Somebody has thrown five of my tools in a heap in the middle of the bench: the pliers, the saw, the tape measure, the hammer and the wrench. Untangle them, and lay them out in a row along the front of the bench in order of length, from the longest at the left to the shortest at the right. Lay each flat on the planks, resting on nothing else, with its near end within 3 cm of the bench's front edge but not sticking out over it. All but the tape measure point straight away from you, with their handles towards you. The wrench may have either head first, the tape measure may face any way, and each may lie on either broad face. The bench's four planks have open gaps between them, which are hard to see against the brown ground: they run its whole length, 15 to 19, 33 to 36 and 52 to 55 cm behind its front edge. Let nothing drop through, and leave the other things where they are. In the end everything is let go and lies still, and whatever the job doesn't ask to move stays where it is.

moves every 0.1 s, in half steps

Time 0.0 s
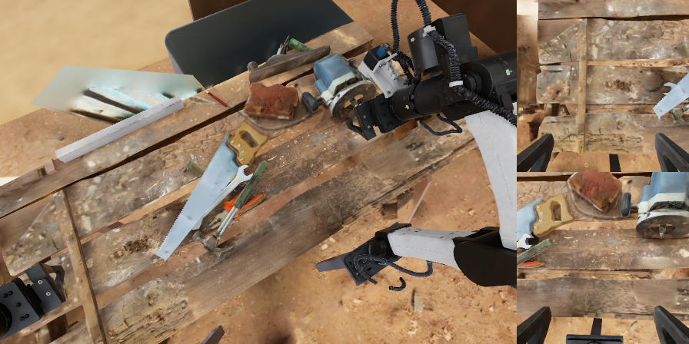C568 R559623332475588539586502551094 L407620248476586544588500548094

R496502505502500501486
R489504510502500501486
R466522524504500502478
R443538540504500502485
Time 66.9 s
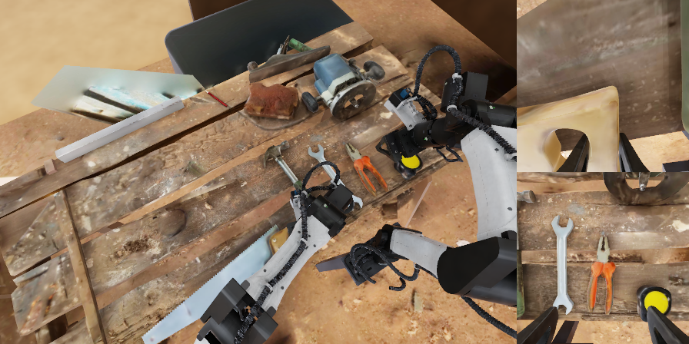C568 R586653333479590537587500549081 L533692278501600499597500524027

L489448504508544497490
L483454503508562497490
L477456502511580496490
L470454503513592495490
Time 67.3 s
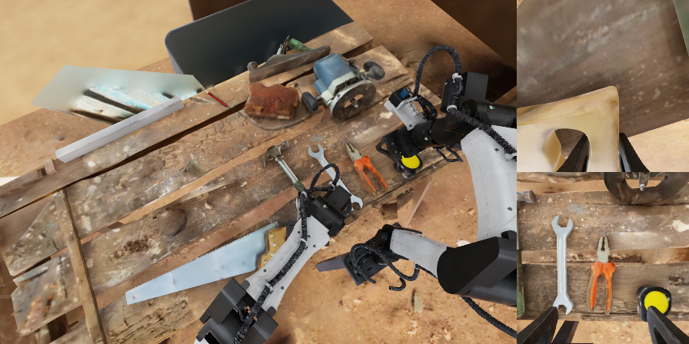C568 R586653333479590537587500549081 L530694275497600494600503496027

L466446506515600492490
L472440518520602485490
L472440526524604483490
L468444529524602483490
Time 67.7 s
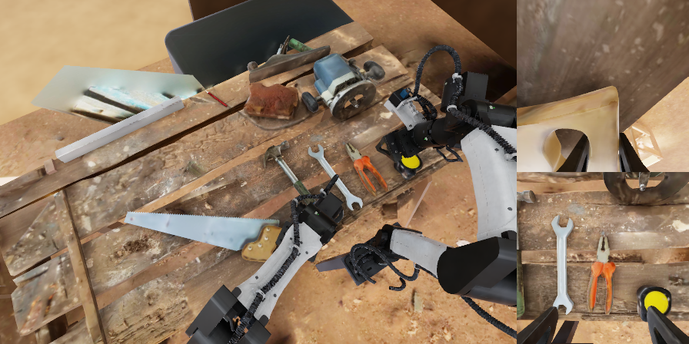C568 R586653333479590537587500549081 L523693270496600492586500449027

L473448534526604483490
L477450534526604483490
L487450536526598483490
L494450539527594482490
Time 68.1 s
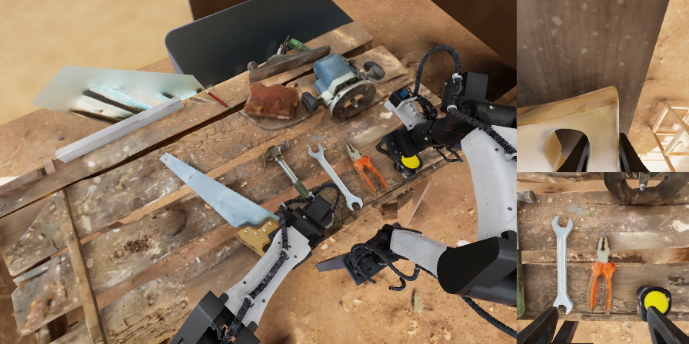C568 R586653333479590537587500549081 L518693268496600492553495415027

L499450544527574482490
L503452544527556482490
L505452545526534483490
L510452545526520483490
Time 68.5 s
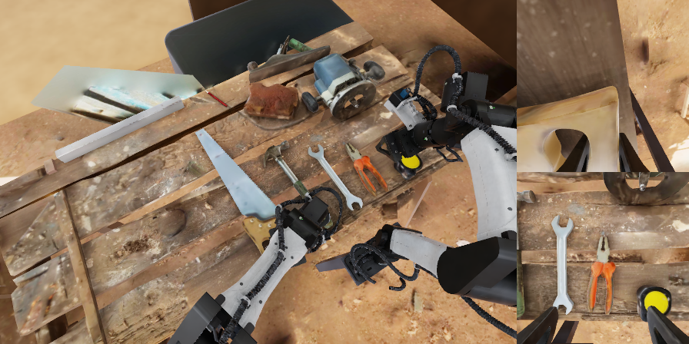C568 R586653333479590537587500549081 L517693268496600491527493404027

L510452545526510483490
L510452545526504483490
L510452545526502483490
L509452542526500483490
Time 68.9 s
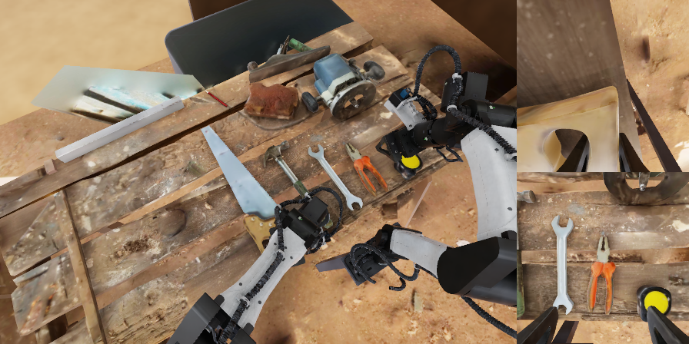C568 R586653333479590537587500549081 L516692268497600492524493403027

L511460541525498485490
L512474535521498488490
L512508526515500492490
L507538517509500495490
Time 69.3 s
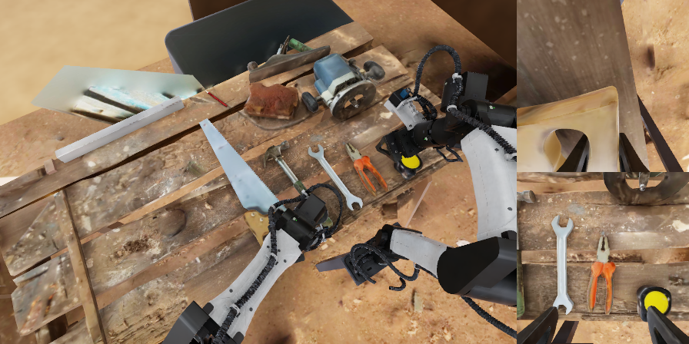C568 R586653333479590537587500549081 L517690271501600498524498403027

L504544511505500498490
L506538512
L507532512505500498490
L506528510503500499490
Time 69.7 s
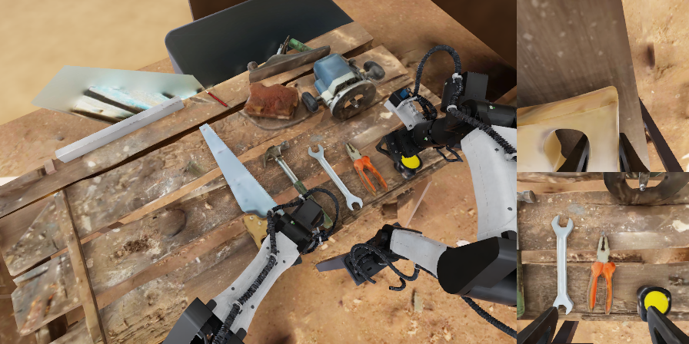C568 R586653333479590537587500549081 L516694270501600497524497403027

L507522512
L508522511
L508522511
L507520512
L507520512
L508522511
L506520510
L505518507
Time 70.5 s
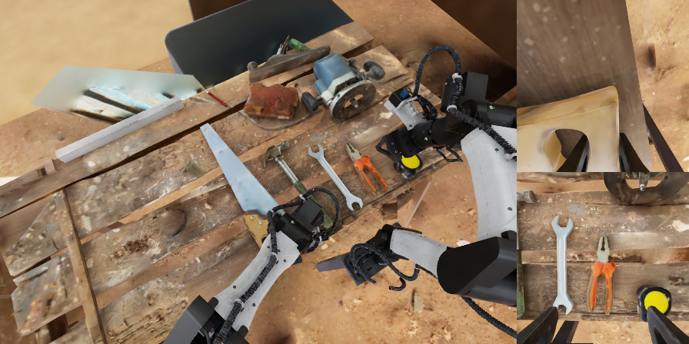C568 R586653333479590537587500549081 L517695270501600498524498403027

L503512504
L501504503
hold
hold
L500498500500500500522
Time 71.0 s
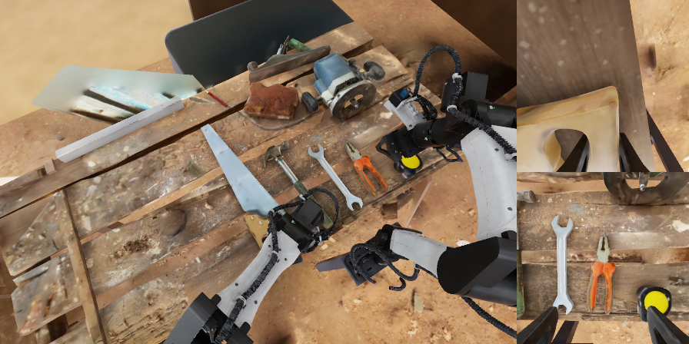C568 R586653333479590537587500549081 L517696271501600498524498403027

L500496500500500500522
L500494500500500500520
L500492496
L501486494
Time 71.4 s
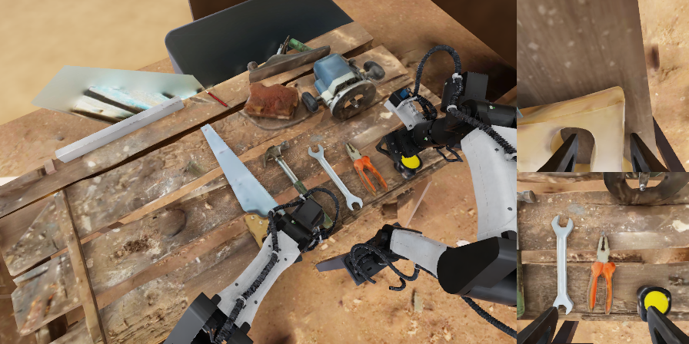C568 R586653333479590537587500549081 L517696272501600500524500403048

L502480492
L500462491
L496446489
L480438482497486501500
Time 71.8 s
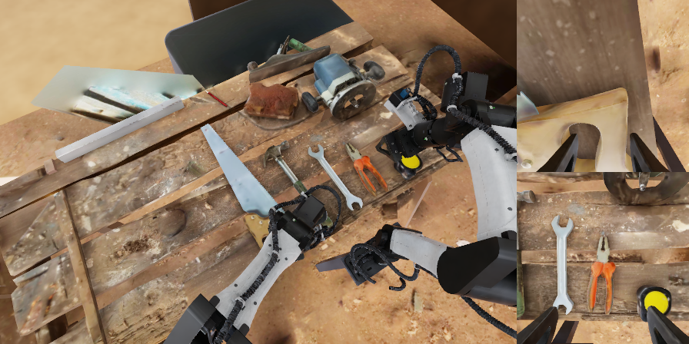C568 R586653333479590537587500549081 L518693273501600501524501403048

L464434474498472504500
L428426461505442504500
L397426451508418506500
L367424441513396506507
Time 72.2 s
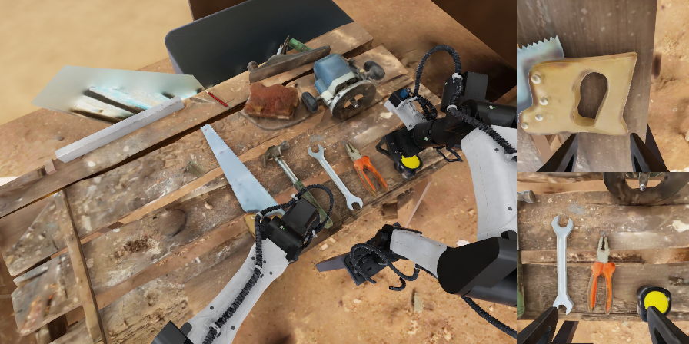C568 R586653333479590537587500549081 L509683270500600508547507412050

L357418443520382505507
L349418441524374500506
L347418440526372497500
L344424437528372493500
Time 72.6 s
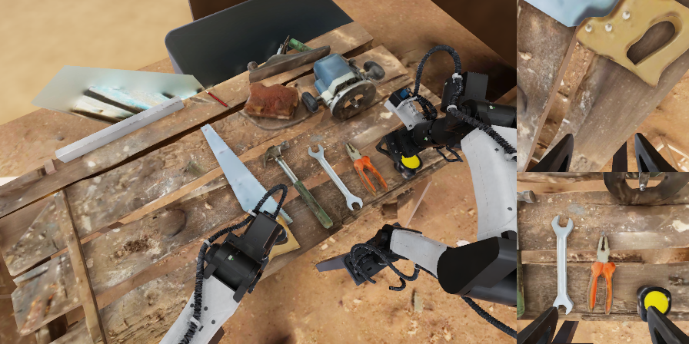C568 R586653333479590537587500549081 L487669264493597522588516455057

L344428437529372490500
L349434435531376486500
L355436437531380482500
L381452443528396482500
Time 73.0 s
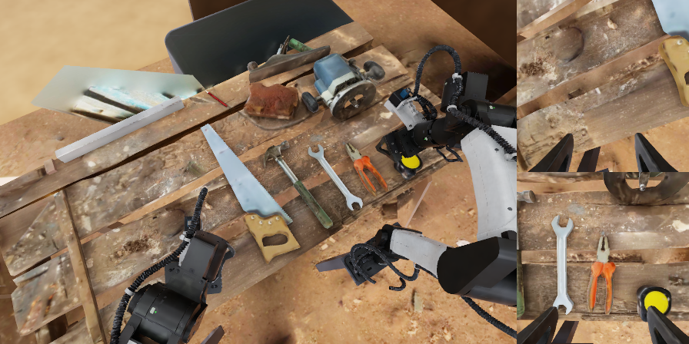C568 R586653333479590537587500549081 L464655258486592535598509516057

L404464450524412483500
L441488461512440488500
L464500469504460491500
L481510475498478495500
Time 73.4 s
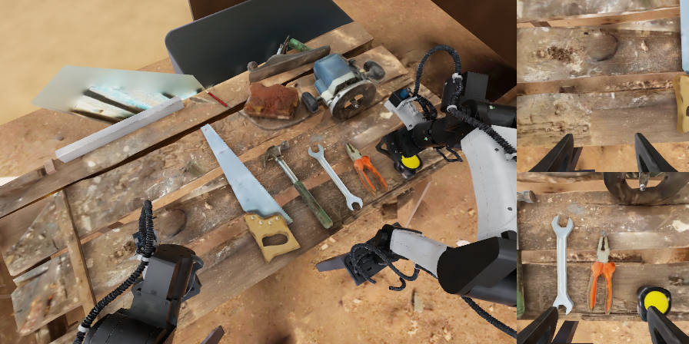C568 R586653333479590537587500549081 L455650256481590540590500544057

L489514477496486498500
L491512478496490500500
L492512479496492500500
L492510479496494500500
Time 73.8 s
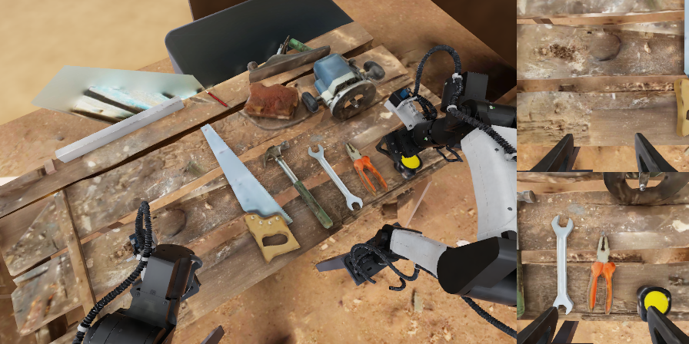C568 R586653333479590537587500549081 L455651255480590540588499547057

L495510478496496500500
L495508482
L497506488
L499504493
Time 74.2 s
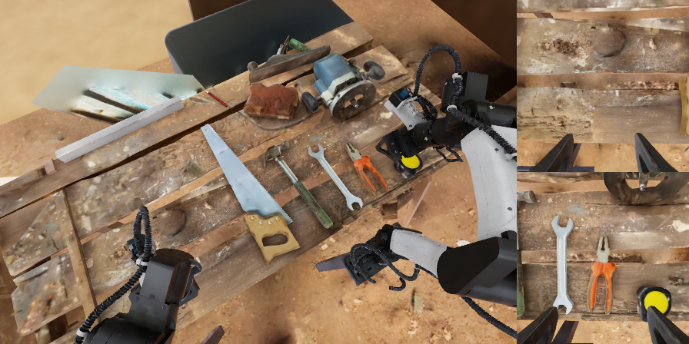C568 R586653333479590537587500549081 L454652253479590538588500548057

hold
hold
hold
hold
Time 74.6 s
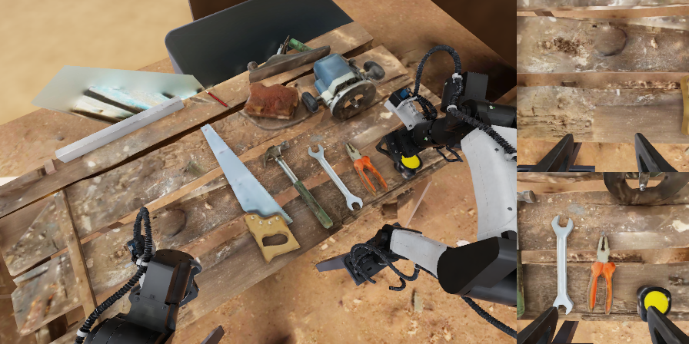C568 R586653333479590537587500549081 L454652253479590537587500549057

hold
hold
hold
hold
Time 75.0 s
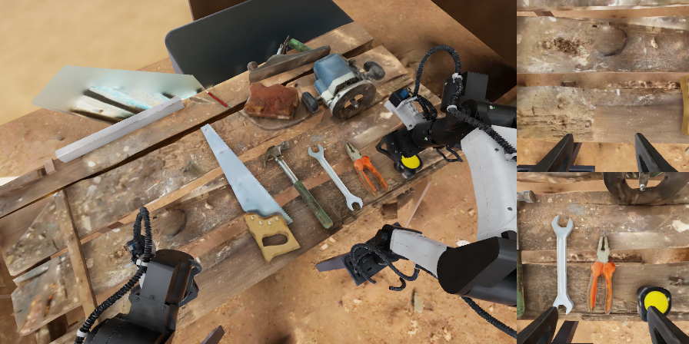C568 R586653333479590537587500549081 L454652253479590537587500549057

hold
hold
hold
hold
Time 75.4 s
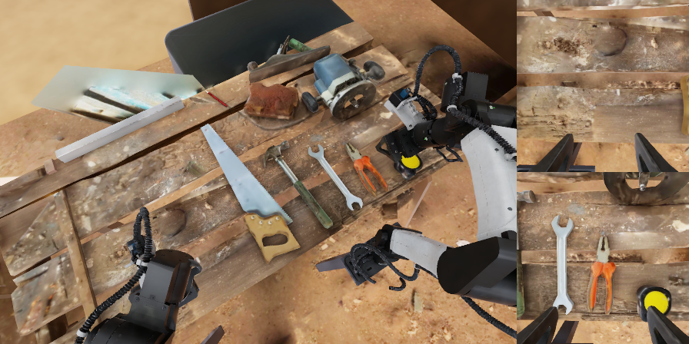C568 R586653333479590537587500549081 L454652253479590537587500549057

done
